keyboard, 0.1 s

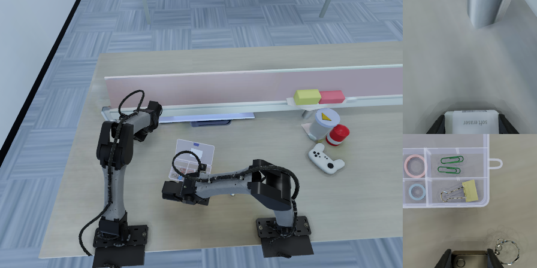R -18 896 306, 10 93 36, 97 -1 -23, 35. L -334 927 620, -61 76 23, 33 -3 94, 51. Camera 944, -1 83 55, 100 1 0

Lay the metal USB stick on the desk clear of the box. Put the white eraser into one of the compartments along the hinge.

R> f5 s2 x11 L> x11
